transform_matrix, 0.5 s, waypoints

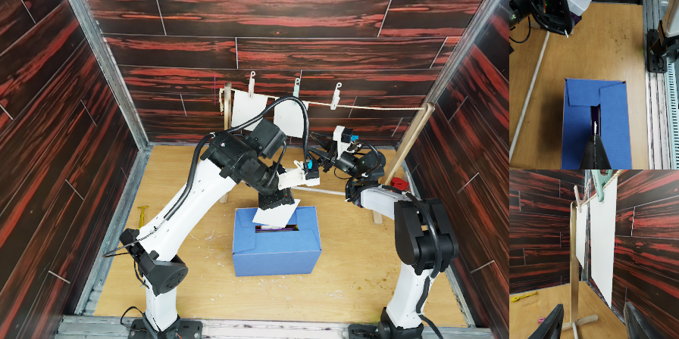R 479 -101 308, 43 87 24, 89 -45 3, 60. L 252 -24 331, 3 -60 -80, -100 -6 1, 1. Camera -101 53 893, 63 2 -78, 3 -100 0
right matrix: -0.135 0.891 0.434 0.479 -0.204 -0.454 0.868 -0.101 0.970 0.028 0.243 0.308; gripper: 0.060
left matrix: 0.054 -0.998 0.031 0.252 -0.798 -0.062 -0.599 -0.024 0.600 0.008 -0.800 0.331; gripper: 0.001

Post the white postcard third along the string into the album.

right matrix: -0.104 0.892 0.439 0.483 -0.209 -0.451 0.867 -0.101 0.972 -0.001 0.234 0.296
left matrix: 0.054 -0.998 0.029 0.252 -0.800 -0.061 -0.597 -0.024 0.598 0.009 -0.801 0.330; gripper: 0.000
